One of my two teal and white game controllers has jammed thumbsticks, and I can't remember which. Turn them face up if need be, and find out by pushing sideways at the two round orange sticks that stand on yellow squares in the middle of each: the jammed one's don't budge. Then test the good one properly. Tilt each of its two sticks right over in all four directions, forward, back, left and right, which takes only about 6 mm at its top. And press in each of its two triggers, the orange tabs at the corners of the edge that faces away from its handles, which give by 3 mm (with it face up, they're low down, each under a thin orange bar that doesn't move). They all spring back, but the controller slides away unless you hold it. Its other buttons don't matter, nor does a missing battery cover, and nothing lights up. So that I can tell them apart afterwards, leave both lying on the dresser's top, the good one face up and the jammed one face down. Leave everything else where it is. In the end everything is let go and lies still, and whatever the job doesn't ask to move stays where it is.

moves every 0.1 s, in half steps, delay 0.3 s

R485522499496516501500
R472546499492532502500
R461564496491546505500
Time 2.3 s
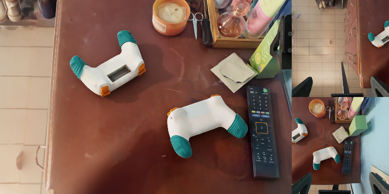C563 R568607324496589546600502504094 L433606318500589546600499503094

R464558499495556504500
R471550501499564503500
R474548504501568502500
R473552502499570503500
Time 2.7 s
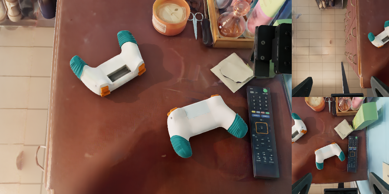C563 R560619322501593536599503490094 L433606318500589546600499503094

R473556502499570503500
R472562505496570501500
R472568505494570502500
R470570504494570500500
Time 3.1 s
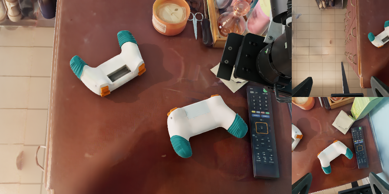C563 R554627322508594532594504467094 L433606318500589546600499503094

R471568501494570500500
R468568500494568500500
R470570497492568501500
R471566495492564501500
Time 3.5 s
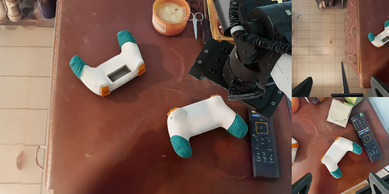C563 R546639322515596522579501439094 L433606318500589546600499503094

R477558493493556498500
R480548492493548498500
R491532490495536497500
R492528490495530497500
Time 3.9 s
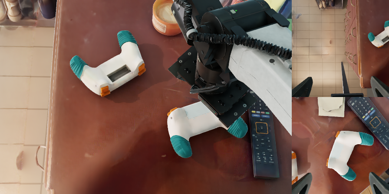C563 R541648323517597514562500422094 L433606318500589546600499503094

R494528487493526498500
R491530484491522497500
R491530484491520497500
R492526482491518497500
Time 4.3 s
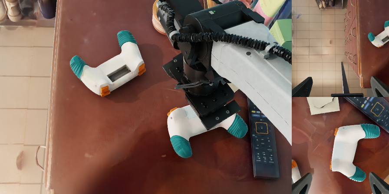C563 R539652324519598512550501413094 L433606318500589546600499503094

R492524482491516497500
R494524481489516497500
R494524481489514497500
R496518482491512497500
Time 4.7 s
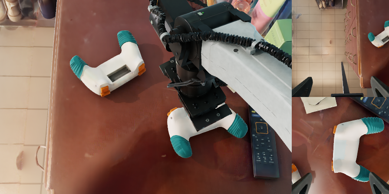C563 R537655324519598509543500410094 L433606318500589546600499503094

R498512482491508497500
R501510483491504497500
R503508482491504497500
R503508482491504497500
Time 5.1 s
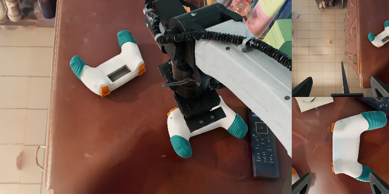C563 R536657324519598507539499408094 L433606318500589546600499503094

R503508482492502496500
R503506484492502496500
R505504484492502496500
R508504485492500496500
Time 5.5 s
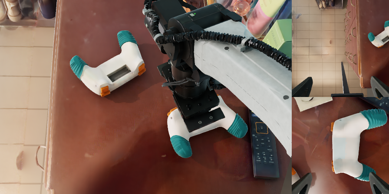C563 R535657323519598507538499407094 L433606318500589546600499503094

R506502487495500497500
R505502490
R504500492
R501498497
